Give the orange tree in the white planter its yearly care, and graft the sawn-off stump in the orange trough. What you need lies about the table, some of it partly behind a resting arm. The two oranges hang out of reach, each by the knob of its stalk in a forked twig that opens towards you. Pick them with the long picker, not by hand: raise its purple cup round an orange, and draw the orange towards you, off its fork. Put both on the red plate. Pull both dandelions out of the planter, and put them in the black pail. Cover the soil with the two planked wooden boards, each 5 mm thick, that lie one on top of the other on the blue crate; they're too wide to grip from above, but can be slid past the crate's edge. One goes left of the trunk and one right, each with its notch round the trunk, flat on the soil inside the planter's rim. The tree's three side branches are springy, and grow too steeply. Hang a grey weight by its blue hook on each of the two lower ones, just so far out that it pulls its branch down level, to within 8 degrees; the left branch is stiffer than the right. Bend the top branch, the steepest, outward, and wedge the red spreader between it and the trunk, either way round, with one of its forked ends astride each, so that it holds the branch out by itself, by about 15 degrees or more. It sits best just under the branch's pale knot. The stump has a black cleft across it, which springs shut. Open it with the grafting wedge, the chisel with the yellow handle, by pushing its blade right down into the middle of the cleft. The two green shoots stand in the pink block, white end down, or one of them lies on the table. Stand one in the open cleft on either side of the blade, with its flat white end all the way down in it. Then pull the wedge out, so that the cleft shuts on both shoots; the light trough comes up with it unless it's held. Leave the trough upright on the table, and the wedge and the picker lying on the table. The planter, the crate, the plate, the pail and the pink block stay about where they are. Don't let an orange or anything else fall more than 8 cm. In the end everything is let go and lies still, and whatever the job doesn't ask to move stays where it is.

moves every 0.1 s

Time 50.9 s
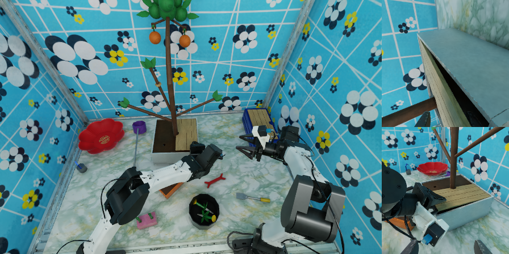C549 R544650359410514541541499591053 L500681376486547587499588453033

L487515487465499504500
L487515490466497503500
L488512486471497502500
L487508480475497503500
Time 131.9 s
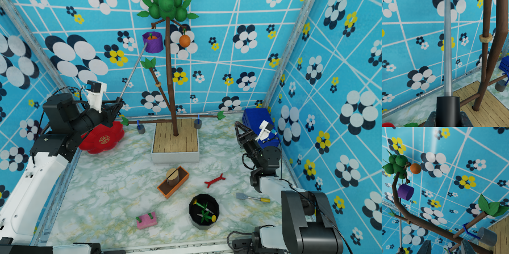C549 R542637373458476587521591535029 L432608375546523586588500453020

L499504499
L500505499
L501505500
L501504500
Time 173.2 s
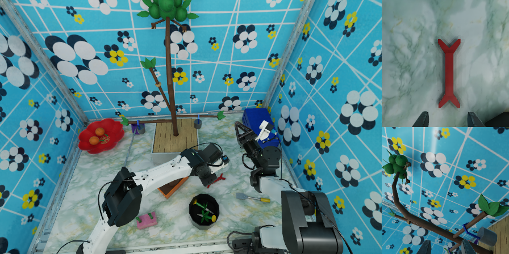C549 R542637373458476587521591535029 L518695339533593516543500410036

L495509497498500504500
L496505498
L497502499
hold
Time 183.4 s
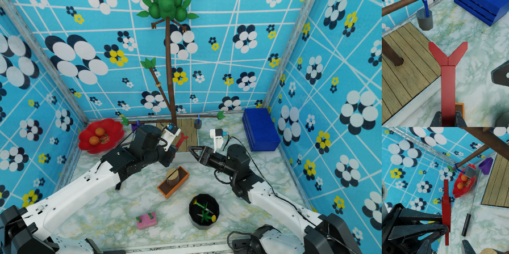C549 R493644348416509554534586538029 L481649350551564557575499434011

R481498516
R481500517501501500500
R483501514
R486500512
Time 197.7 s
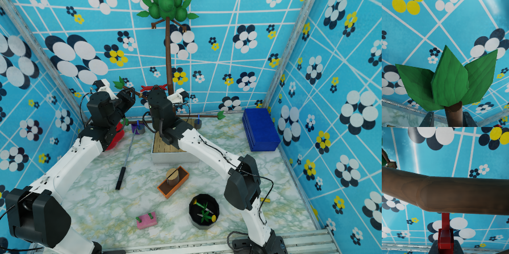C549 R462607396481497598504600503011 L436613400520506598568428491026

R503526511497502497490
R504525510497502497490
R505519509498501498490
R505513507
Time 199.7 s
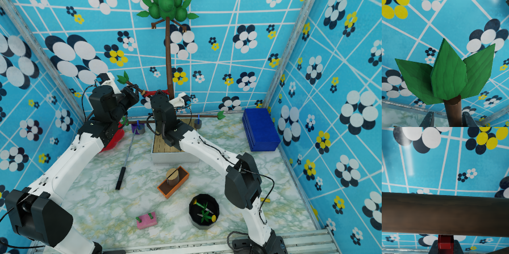C549 R464615399482501598507600501011 L441608399520509598578438490026

L506489504503500500500
L506490504503500500500
L506490504503500499500
L506490504503500499500
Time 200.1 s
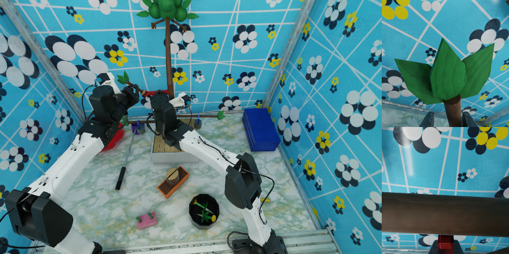C549 R464615399482501598507600501011 L441608399519509598578439490026

L506490504503500499500
L506490503503501499500
L504490501503501499500
L503491500503501499500
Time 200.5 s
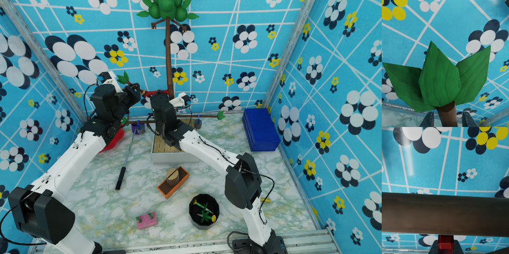C549 R464615399482501598506600501011 L442607400519509598578439490026

L502492499
L501495499
L501495500
L501496500
L501496500
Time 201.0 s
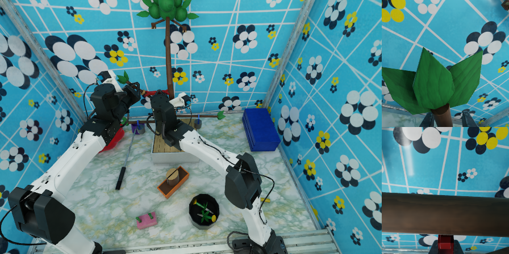C549 R464615399482501598506600501011 L442606400519507598578439489026

L501497500
hold
hold
hold
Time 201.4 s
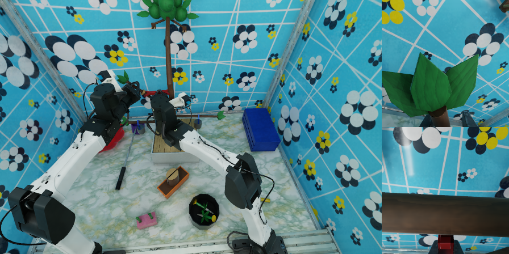C549 R464615399482501598506600501011 L442606400520506598578439488026

hold
hold
R500500500499501499521 L498500492
R500500500500501499521 L497500483
R500500500500501499518 L495501469
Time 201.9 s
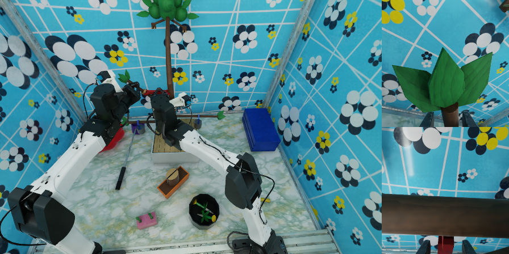C549 R464615399482501598506600501030 L442607399520507598578439489026

L493500456500501501500
L497502450501507504500
L501508451502512508500
L504515461501513510500
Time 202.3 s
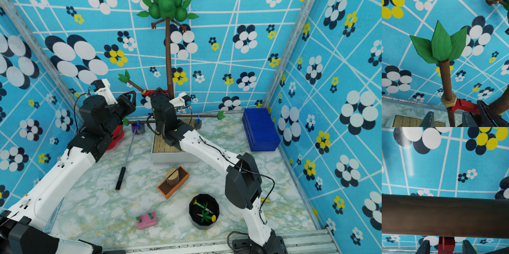C549 R464615399482501598506600500031 L442607385526507596579441483026

R499499493500500500500 L506526465500515512500
R501497487500501501500 L504531466500515513500
R503496482 L502534463500516513500
R504500475 L501531461500516514500
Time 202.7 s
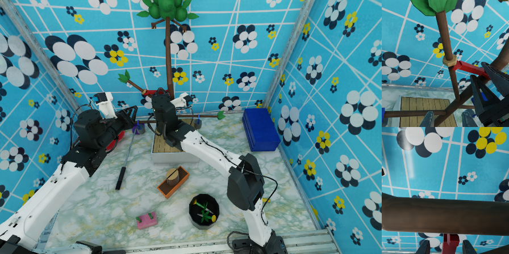C549 R466614396484501599507600500031 L442616375538512592582449472026

R501504469500499500500 L501528460501517514500
R500507468499498500500 L500530461501517514500
R506512472496499502500 L501535460499517514500
R514517477494499504500 L501540460497517514500
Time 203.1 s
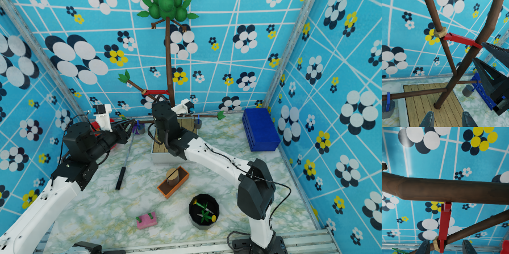C549 R468615387482503598508600498031 L442622364550514585582460459026

R519522479491500505500 L501543460496517514500
R523530481488500504508 L501544460495517514500
R525535482486500503508 L501545461494516514500
R527542482484499502505 L501545461494516513500
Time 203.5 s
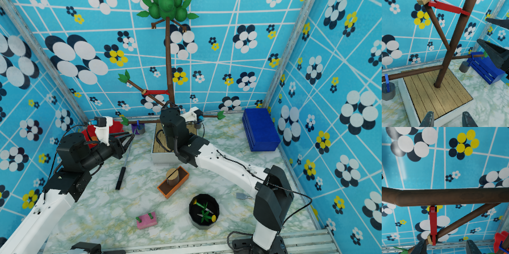C549 R476619380483511598504599489038 L441630354560521577579470447026

R520539485486498501500 L501540467494513511500
R522539486486498501500 L500542466494513511500
R524540486485499500500 L500543464494514511500
R528543482484499500500 L499547460493514511500
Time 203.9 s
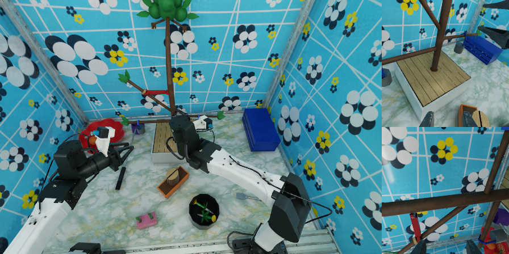C549 R484626375482522596502598478038 L440638346565528570576478439026

R522536486487499500500 L500540466493512509500
R523536485487499500500 L501541464493513509500
R524539484486498500500 L500543462493513510500
R528544481483498500500 L499548457492514511500
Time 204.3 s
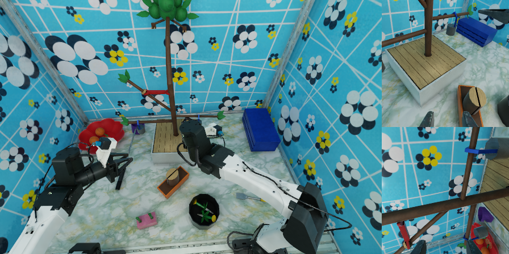C549 R493633369481531593501595468038 L439645337569535563571486431026

R521537485486499500500 L500541464492512508500
R520536484486498500500 L501541463492512508500
R522540482484498500500 L501543460491513508500
R528547479482498500500 L500546455491514509500
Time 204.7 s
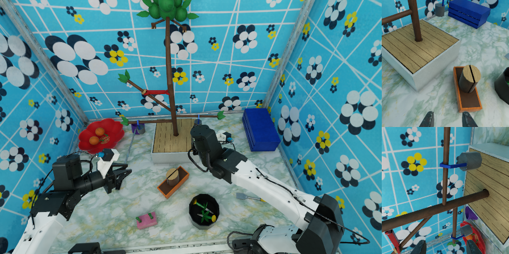C549 R502638364480541589500591459038 L438652330571543556565492424026

R521539483485499500500 L501539461492512507500
R520538482484498500500 L502539460492513506500
R521541481483498500500 L502539458492514507500
R528546477480498500500 L501541454492515508500
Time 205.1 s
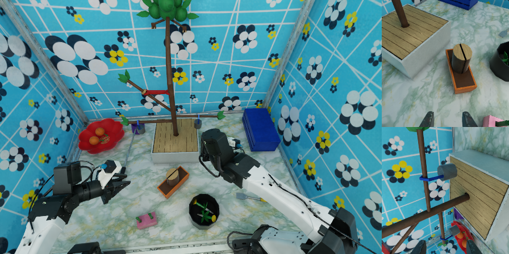C549 R510645359479550584499586449038 L437660322571551549557499418026

R521540481483498500500 L502535460492512505500
R520539479482498501500 L504534459491512504500
R521541478480497502500 L504535457491513504500
R528547474478498502500 L503538453490514505500
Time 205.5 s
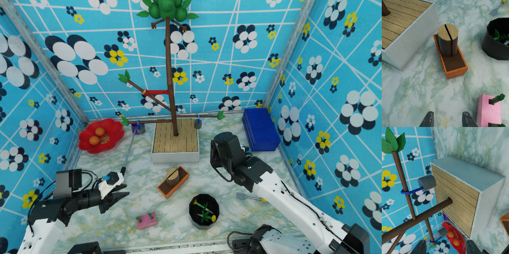C549 R519651353477559577497579438038 L436666315571557541548504412026

R519538479482498502500 L504531460490511503500
R517538477481497502500 L503532460490510503500
R518539476480496503500 L502534459490509505500
R526543473478497502500 L500539456488509507500
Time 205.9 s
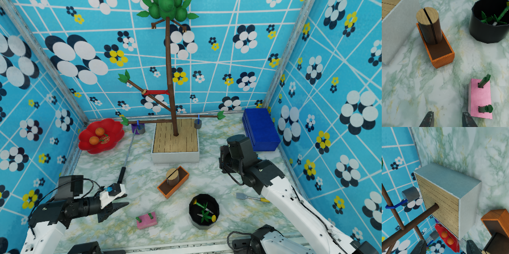C549 R527657348475568569493570429038 L435672307570562534538507408026

R529543471478496501500 L500537458488508506500
R528542470478495501500 L501534460488507505500
R529543470478494501500 L502532462487507503500
R529543470478494501500 L502527466488505502500
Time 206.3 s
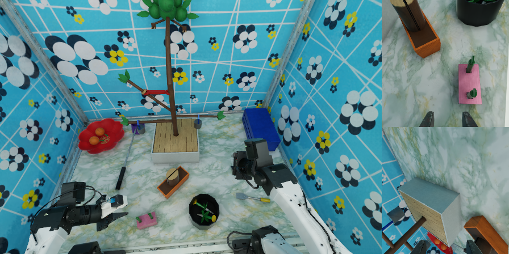C549 R539664342475577559490559420038 L435678301568568529531509405026

R528542470479493501500 L503522470488504501500
R527540470480493501500 L503519473489502500500
R515533475484493501500 L503517475488501499500
R515533475483493501500 L503516477488500498500
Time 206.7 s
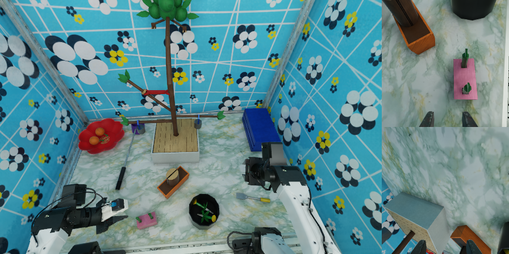C549 R550670337476583550491549413038 L434680299567569527528510405026

R519535475483493501500 L503515478488500498500
R529538474481496501500 L504514478488500498500
R520534476483495502500 L504514478488500498500
R517533475482494504500 L504514479488500497500
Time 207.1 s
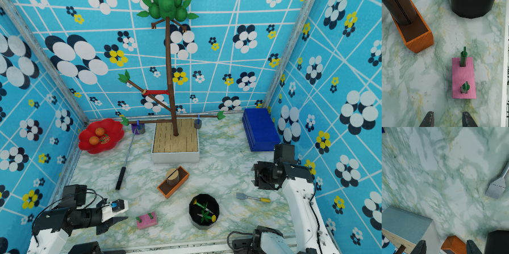C549 R560676332478588541491540409038 L434681298567570526528508404026

R518533474482495505500 L503511482490500498500
R525536472480498506500 L503506486493500498500
R514528477484497506500 L502502491496500498500
R513527476483498506500 L501501495
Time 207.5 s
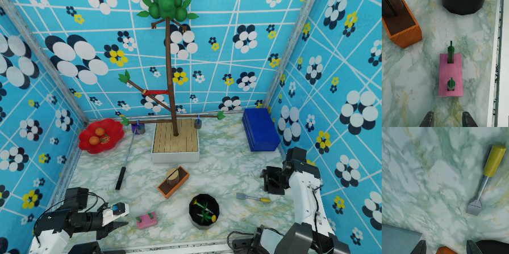C549 R569683328478593530490528405038 L435684294567571521528501404026

R515526476483499506500 L501500498
R521528475482502506500
R520525477483502506500 L501499501
R515520480485501505500 L501499502
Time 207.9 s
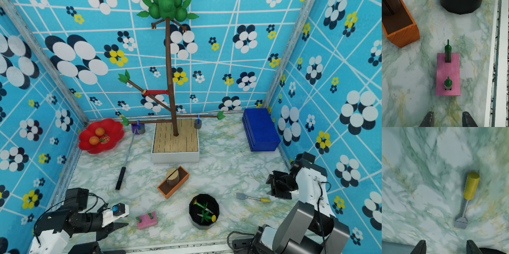C549 R578689323477595520486518403038 L435684294567571520528500404026

R511517482486500506500 L501498501
R506515482487501506500 L501498502
R503514483488501507500 L501498502
R500513483489501507500 L501498501
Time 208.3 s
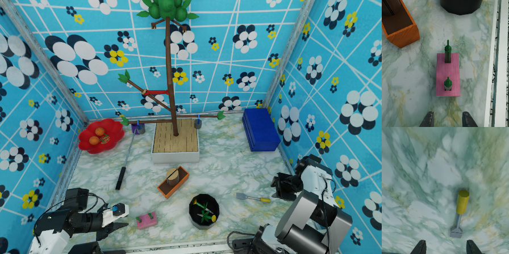C549 R583692321477596515484512402038 L435684294568571520528500404026

R499512485489501507500 L500499501
R496510486490501507500
R496510486490501507500
R496510486490502508500
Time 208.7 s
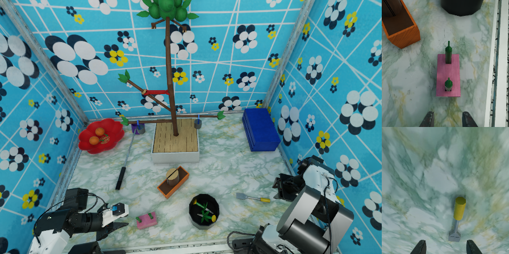C549 R585693320477596513484510402038 L435684294568570520528500404026

R497511485490502508500
R495510486490502508500
R492508486491501507500
R490507488492501507500
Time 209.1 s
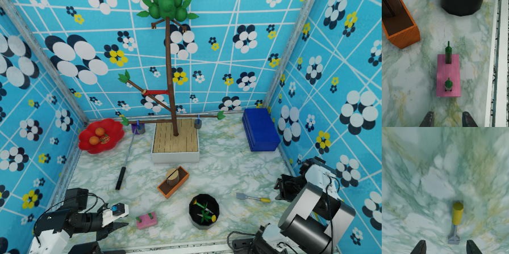C549 R587694320476596512482508402038 L435684294568570520528500404026

R490507488492501507500
R490507488492501508500
R489507488492501508500
R490505489493501507500
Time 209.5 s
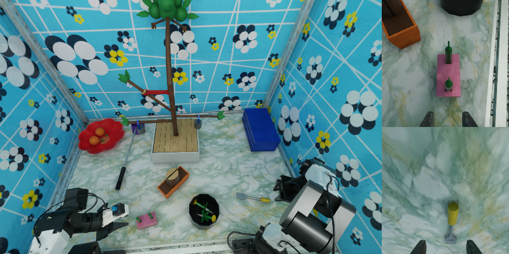C549 R585696318473596508482503402038 L435684294568570520528501404026

R493502493496500504500
R495501496498500503500
R497501498
R498501499
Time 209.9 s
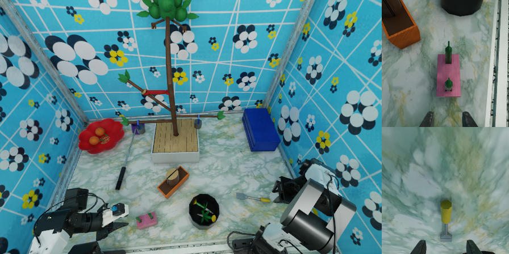C549 R584696317470595505482500402038 L435684294568570520528501404026

hold
hold
hold
R499508505502501499500 L502501506499497501507
R500515510504501498500 L505503511499494501507
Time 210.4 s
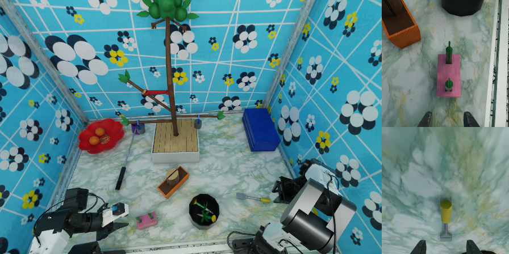C549 R584696317470595506482500402038 L436683294568570520529500404031

R496526510504501498500 L509505514499494502500
R493532509503501498500 L511508515500494504500
R494525508502501498500 L506507513500494505500
R495520507 L506509513502494504500
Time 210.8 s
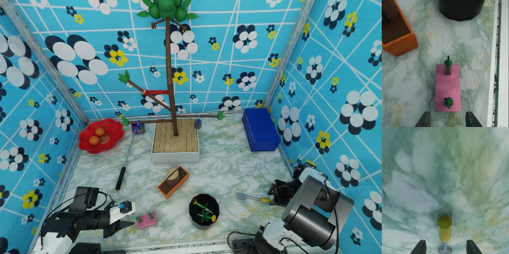C549 R582704317470595506482500402038 L440685296568571519528499404033

R496517506501501498500 L507510511502496504500
R495514503 L505510509502497503500
R496511502 L504510508502497503500
R497508502500501500500 L502512508502496503500
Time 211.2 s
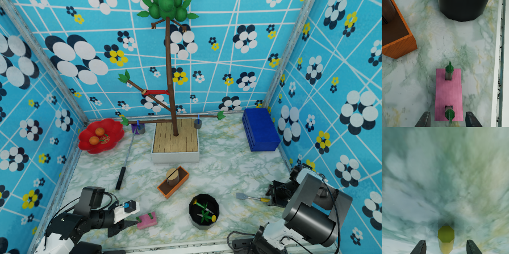C549 R581707318470595506482500402038 L443687296568571519528499404033

R497508501 L502513506502497503500
R496507501 L500510506502498503500
R497505501 L499507507503498503500
R497504502 L500508506502498503500
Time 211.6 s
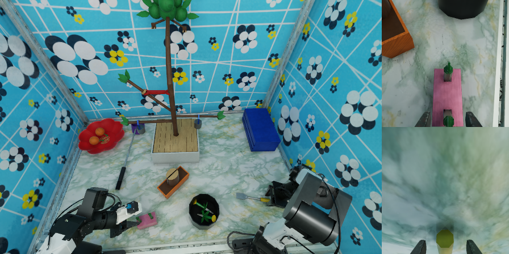C549 R580708317469595506482500402038 L444690296568571518528498404033

R498503502 L500511504501498503500
R498503502 L499510503501498503500
R497503502 L499508504501498503500
R498503501 L499507504502499503500
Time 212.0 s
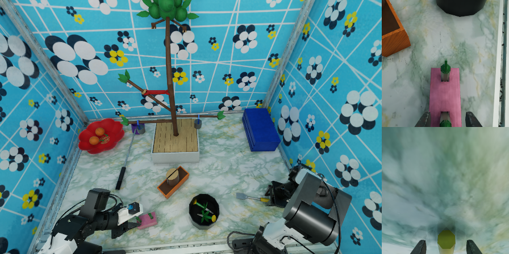C549 R580709318470595506482500402038 L445692295568571517527497404033

R499502501 L499506504502499503500
L498506504502498503500
L498504504502498503500
L497504504502498503500
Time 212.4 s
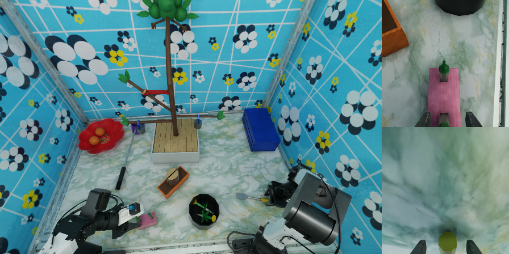C549 R580709318470595506481501402038 L445693295568572517527497404033

L497503504502498503500
L497503504502498503500
L498502504502499503500
L499501503
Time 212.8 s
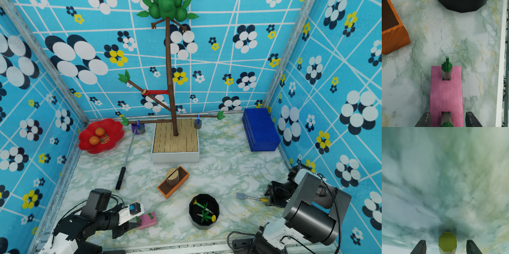C549 R580709318470595506481500402038 L444693296566573518528498404033

L499500502
hold
hold
hold
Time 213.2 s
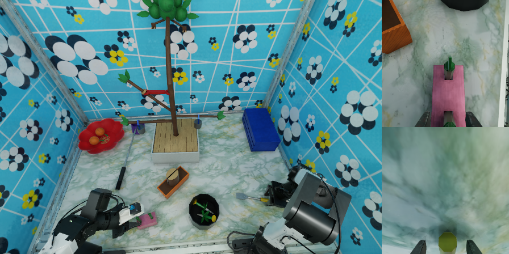C549 R580709318470595506481500402038 L444693296565573519528499404033

R500500499500500500461 L500499500500500499467
R500500499500500500461 L500500500500500500467
R500500499500500500482 L501500500500500500487
R500500499500500500486 L501500499500500500492
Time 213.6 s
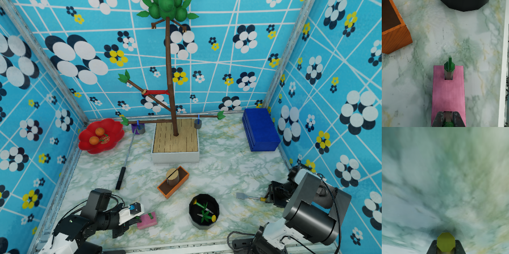C549 R580709318470595506481500402014 L444693296565573519528499404008

R500500499500500500486 L500500500500500500492
R500500499500500500486 L500500500500500500492
R496490494498500502490 L500498498
R492480489495500503490 L499495497498500500492
